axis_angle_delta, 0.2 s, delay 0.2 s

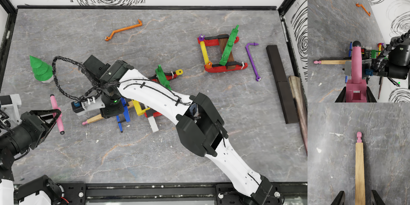R 269 152 53, -13 32 -94, 94 34 -2, 36. L 210 265 193, 70 -49 -53, 27 -50 82, 23. Camera -7 5 853, 36 -2 -93, -1 -100 2

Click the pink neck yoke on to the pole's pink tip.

right position: 0.0 0.1 0.3; rotation: 0.86 -0.12 -0.49 0.4; gripper: 3.7
left position: 1.2 0.0 1.8; rotation: 0.08 -0.97 -0.22 5.6; gripper: 1.3
